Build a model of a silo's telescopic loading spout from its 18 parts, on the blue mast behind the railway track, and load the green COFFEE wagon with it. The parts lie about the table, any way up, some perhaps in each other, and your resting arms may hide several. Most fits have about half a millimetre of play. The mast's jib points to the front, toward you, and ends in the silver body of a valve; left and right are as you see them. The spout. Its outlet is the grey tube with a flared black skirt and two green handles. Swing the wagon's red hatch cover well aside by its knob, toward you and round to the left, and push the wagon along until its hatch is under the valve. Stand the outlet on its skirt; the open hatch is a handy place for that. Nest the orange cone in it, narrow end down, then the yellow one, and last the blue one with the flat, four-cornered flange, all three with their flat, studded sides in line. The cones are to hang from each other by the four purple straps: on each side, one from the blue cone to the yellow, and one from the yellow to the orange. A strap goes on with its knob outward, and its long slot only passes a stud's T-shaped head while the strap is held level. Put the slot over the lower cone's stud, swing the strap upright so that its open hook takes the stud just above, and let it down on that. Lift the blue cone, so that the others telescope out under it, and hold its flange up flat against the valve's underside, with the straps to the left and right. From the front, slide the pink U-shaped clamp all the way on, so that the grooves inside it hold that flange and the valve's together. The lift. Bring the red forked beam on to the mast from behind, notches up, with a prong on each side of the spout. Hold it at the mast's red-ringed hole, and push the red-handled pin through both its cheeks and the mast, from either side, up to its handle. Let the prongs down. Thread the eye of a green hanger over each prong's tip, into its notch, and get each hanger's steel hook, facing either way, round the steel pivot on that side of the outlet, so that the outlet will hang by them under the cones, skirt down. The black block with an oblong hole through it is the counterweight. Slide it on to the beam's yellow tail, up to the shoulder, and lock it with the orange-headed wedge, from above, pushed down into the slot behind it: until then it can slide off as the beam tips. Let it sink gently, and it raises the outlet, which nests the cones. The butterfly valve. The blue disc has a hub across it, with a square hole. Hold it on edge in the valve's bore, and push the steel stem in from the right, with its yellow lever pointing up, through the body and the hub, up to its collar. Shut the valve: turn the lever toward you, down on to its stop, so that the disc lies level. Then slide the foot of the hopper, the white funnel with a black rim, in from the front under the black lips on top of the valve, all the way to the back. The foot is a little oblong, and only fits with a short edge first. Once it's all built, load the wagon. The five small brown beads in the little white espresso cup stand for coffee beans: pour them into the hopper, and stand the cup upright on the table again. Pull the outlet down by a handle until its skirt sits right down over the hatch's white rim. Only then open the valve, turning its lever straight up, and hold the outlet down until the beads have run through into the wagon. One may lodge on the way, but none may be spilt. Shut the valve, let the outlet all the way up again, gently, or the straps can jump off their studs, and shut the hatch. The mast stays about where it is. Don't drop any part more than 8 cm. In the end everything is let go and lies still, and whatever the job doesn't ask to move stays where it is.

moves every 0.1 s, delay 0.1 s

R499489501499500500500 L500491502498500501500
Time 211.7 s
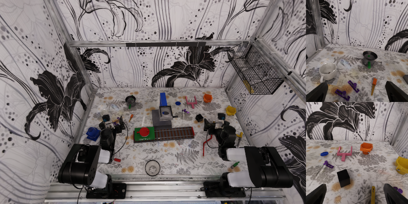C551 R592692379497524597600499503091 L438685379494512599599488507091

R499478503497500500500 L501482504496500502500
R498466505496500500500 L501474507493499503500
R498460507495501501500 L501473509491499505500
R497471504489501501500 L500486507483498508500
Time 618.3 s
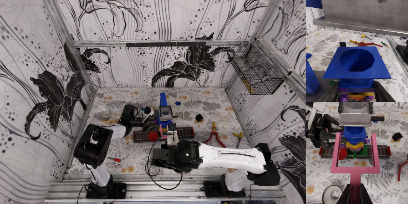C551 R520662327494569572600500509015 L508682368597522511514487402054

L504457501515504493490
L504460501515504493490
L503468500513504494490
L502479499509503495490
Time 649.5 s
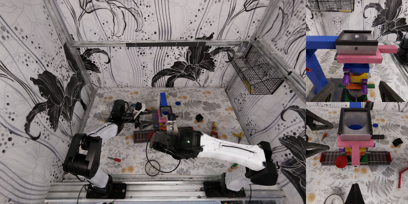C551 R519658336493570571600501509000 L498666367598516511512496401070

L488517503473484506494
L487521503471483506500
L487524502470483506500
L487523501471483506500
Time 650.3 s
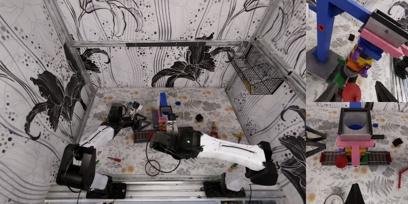C551 R519658336493570571600501509000 L492674366590535527541456420058

L483525495472481506500
L482524495473481506500
L481524494473480507494
L481525492473480507494
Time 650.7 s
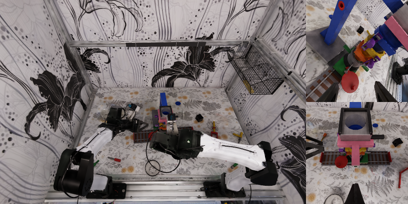C551 R519658336493570571600501509000 L487680364583546532555442440055

L480525491473479507495
L479525490474479507500
L478525489474479507500
L478524488475478507500
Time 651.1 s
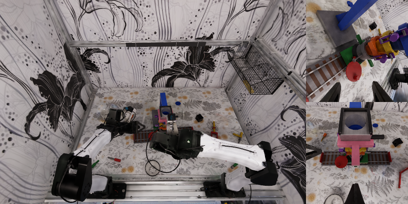C551 R519658336493570571600501509000 L482685361574558534567434466050

L477523486475478507495
L477523485475478507495
L476522484476477507495
L475522483476477507500
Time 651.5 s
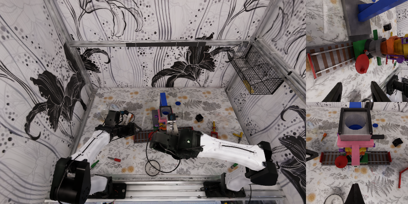C551 R519658336493570571600501509000 L476690357564569533575434494045

L475521481477476508500
L474520480477476508500
L474520479477476508495
L473520478477476509495
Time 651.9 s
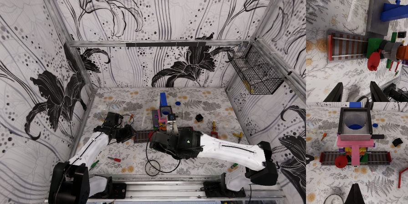C551 R519658336493570571600501509000 L470694353553579532576439522042

L473519476477475509495
L473518474477475509500
L472517473478475509500
L472517472478475510500
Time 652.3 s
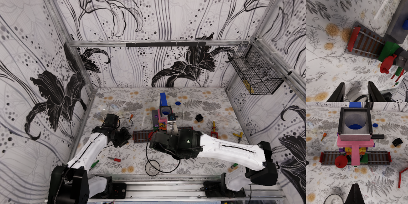C551 R519658336493570571600501509000 L464698347542587526572450548036

L472517470478474510500
L472516469479474511500
L471515468479474511500
L471515467479474512500
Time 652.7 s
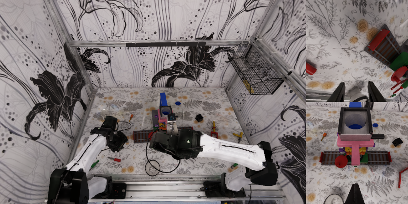C551 R519658336493570571600501509000 L458701341531593519562465570036

L472515467480474512500
L474515467481476512500
L478512471484480510500
L481512475486484510500
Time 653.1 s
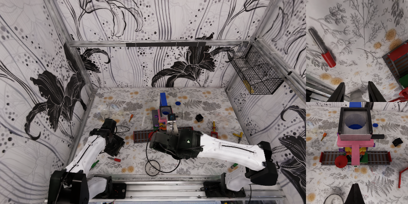C551 R519658336493570571600501509000 L452704334521597511546480586036

L484512478488487509500
L486512480490489508500
L487511482490491507500
L488509483491492507500
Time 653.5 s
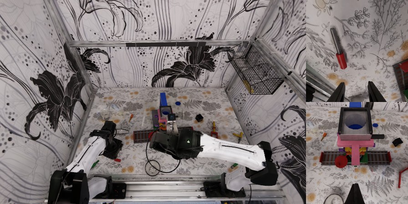C551 R519658336493570571600501509000 L449707330515599506537489592036

L489508485492492507500
L489510483491492507500
L490509484491493506500
L491507486492495505500
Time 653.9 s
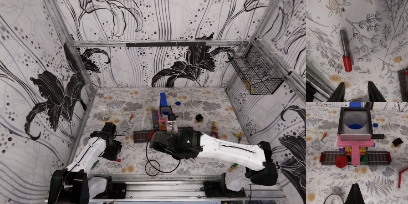C551 R519658336493570571600501509000 L447709328512599504532492595036

L492505489493496505500
L493505489493497505500
L493504489494498505500
L493504489494498504500
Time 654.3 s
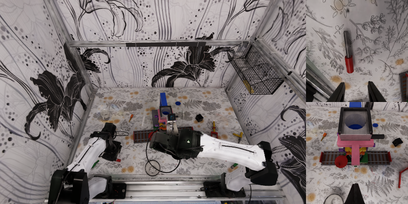C551 R519658336493570571600501509000 L447709328511599503530493595036

L494504489494498504500
L495504490494499503500
L496503492495499503500
L498501495497500502500
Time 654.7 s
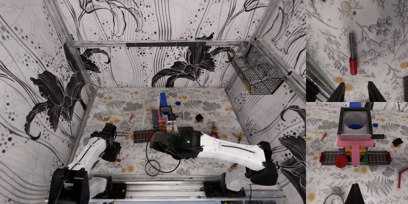C551 R519658336493570571600501509000 L446710326509600500529498596036

L499500497
hold
hold
hold
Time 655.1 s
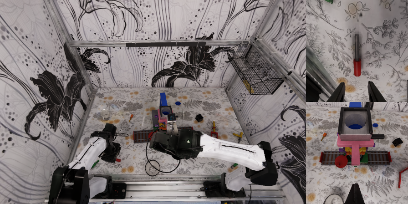C551 R519658336493570571600501509000 L445710325507600498528500596036

hold
L502508501
L502514501
L502519501
L503517505
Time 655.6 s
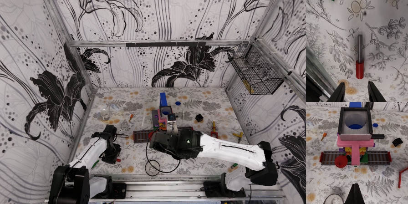C551 R519658336493570571600501509000 L445713323507600496528502596036

L503510508503500499500
L503508509504500499500
L503508508504500499500
L503510506
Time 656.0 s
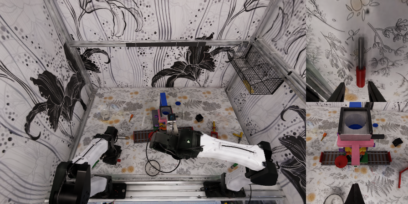C551 R519658336493570571600501509000 L445716323507600496528502596036

L503510506
L503509506
L503508506
L502505506
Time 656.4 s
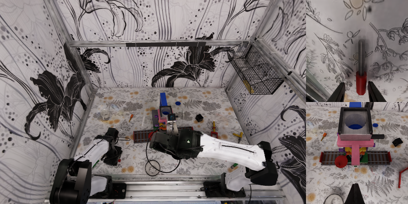C551 R519658336493570571600501509000 L445719323507600496528502596036

L502503506
L502501506
L502501505
L502501504
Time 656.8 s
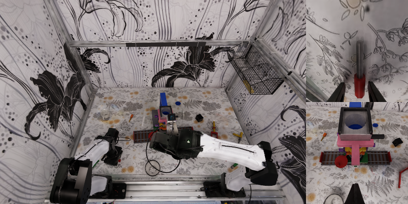C551 R519658336493570571600501509000 L446720324507600497528501596036

L502501503
L502500503
L501500502
hold
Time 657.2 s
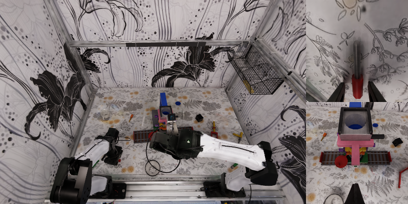C551 R519658336493570571600501509000 L446720325507600498528500596036

hold
hold
hold
L501500500499500499463
L501500499499500499463
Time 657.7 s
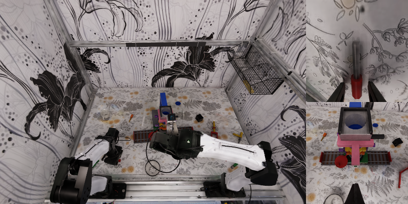C551 R519658336493570571600501509000 L446720325507600498528500596026

L501500500500500499485
L501500500500500499486
L501500500500500499486
L501491500
L501483500
L501469500
L500457502
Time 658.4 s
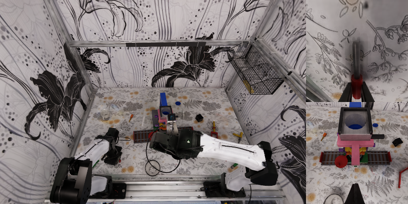C551 R519658336493570571600501509000 L446719324508600497528501596015

L499465502
L498480496
L498493492497500501490
L498496494
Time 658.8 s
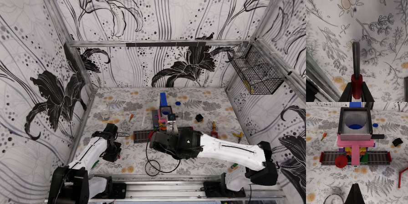C551 R519658336493570571600501509000 L447710326509600499528498596015

L498496498
L498496500
L499496501
L499496502
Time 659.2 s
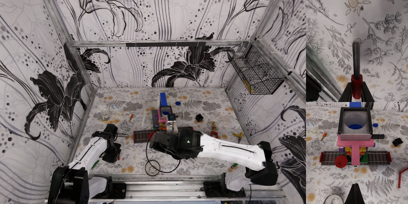C551 R519658336493570571600501509000 L447710324508600497528501596015

L499496503
L499497503
L499499503
hold
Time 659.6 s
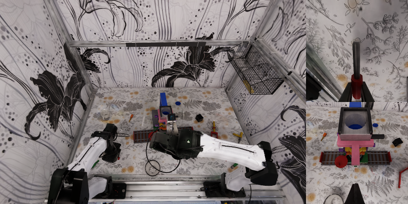C551 R519658336493570571600501509000 L447709324509600498528500596014

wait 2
L497490513499506501490
L495480525498512501490
L493486537498517501490
L492498539497520501490
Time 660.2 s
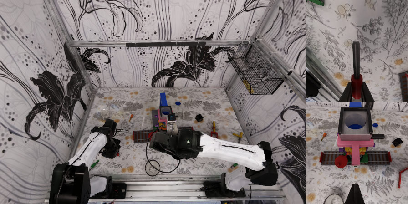C551 R519658336493570571600501509000 L446705331508600498533499594014

L493508527496519501490
L493510530498519501490
L492507536501519500490
L492507541502518500490
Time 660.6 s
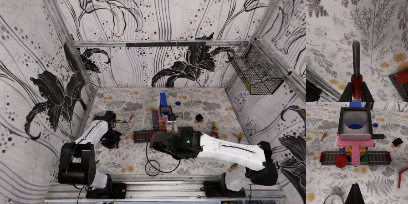C551 R519658336493570571600501509000 L443706341507599493549503587014

L491509543503518500490
L491510542503518501490
L491509541503517501490
L491515535502515501490
